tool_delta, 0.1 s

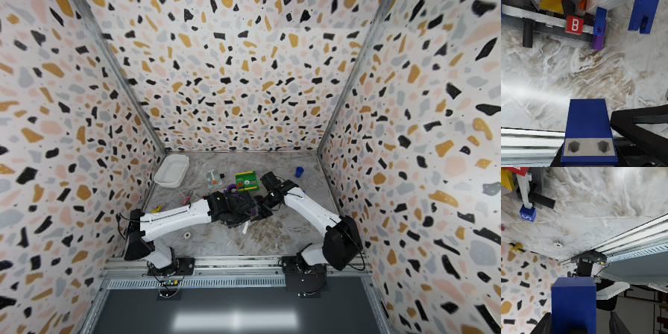R 5 718 309, -69 69 -22, 48 20 -85, 46. L -27 713 294, 27 93 25, 86 -35 37, 32. Camera 898, 1 77 64, 100 -1 0

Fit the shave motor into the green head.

R506497504501503501501 L499509499497499499468
